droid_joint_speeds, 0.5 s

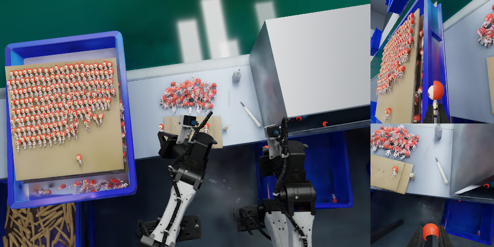R joints -7 41 55 -66 -8 -10, 194 -164 225, 62 7 -78, 11 -99 -1, 17. L joints -30 66 38 -23 -52 12, 297 144 164, 73 49 -48, -4 -68 -74, 5. Camera 29 110 1413, 23 -3 -97, -15 -99 0

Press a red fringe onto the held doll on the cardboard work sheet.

[1.07, 0.90, 0.56, -0.09, 0.78, 1.37, 0.83, -0.30, 0.32, -0.30, 1.01, -0.30, 0.77, 1.00]
